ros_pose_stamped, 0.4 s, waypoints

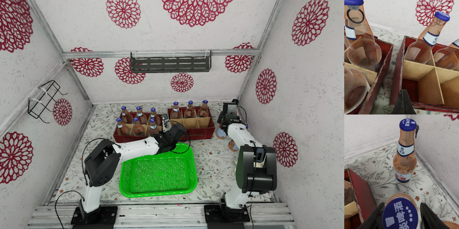R 450 -390 183, 71 -36 -61, -46 -89 0, 50. L 406 -45 159, 89 2 -45, 14 -97 22, 0. Camera -128 -63 865, 67 0 -74, -1 -100 -1
right_pose: {position: {x: 0.4500, y: -0.3901, z: 0.1831}, orientation: {x: 0.872, y: -0.209, z: 0.429, w: 0.105}}
right_gripper: {position: 0.0502}
left_pose: {position: {x: 0.4057, y: -0.0455, z: 0.1586}, orientation: {x: 0.844, y: 0.116, z: 0.520, w: 0.058}}
left_gripper: {position: 0.0000}

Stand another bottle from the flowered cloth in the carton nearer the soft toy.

right_pose: {position: {x: 0.4507, y: -0.3885, z: 0.1762}, orientation: {x: 0.876, y: -0.205, z: 0.425, w: 0.100}}
right_gripper: {position: 0.0000}
